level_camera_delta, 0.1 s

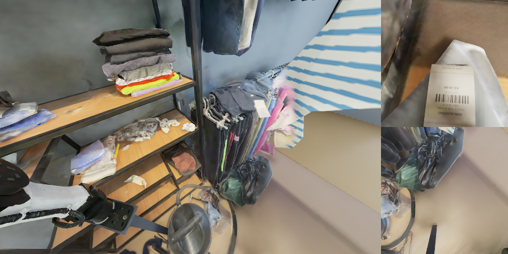R 517 169 170, 10 88 46, 98 -1 -21, 94. L -571 102 266, -50 66 56, 74 0 67, 36. Camera 768, -7 67 74, 99 11 0

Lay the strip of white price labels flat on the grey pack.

R500500500500500500501 L500500500500500500524
